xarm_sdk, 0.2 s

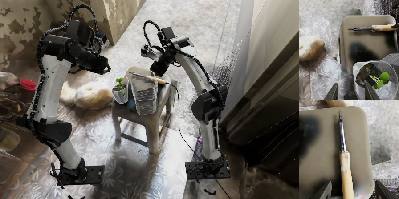R 444 -71 564, 27 40 -88, 87 -48 5, 61. L 368 149 673, 40 -32 -86, -47 -88 11, 37. Camera -128 -29 1219, 52 -1 -85, -4 -100 -1
right.set_servo_cartesian([444.5, -70.6, 564.2, 176.8, -28.6, 62.6])
right.set_gripper_position(553)
left.set_servo_cartesian([367.7, 148.9, 672.8, 172.4, -30.2, -24.1])
left.set_gripper_position(330)

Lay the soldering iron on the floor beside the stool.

right.set_servo_cartesian([445.5, -51.8, 561.8, 177.0, -29.7, 68.0])
right.set_gripper_position(539)
left.set_servo_cartesian([365.4, 136.0, 669.3, 170.5, -29.2, -24.8])
left.set_gripper_position(323)
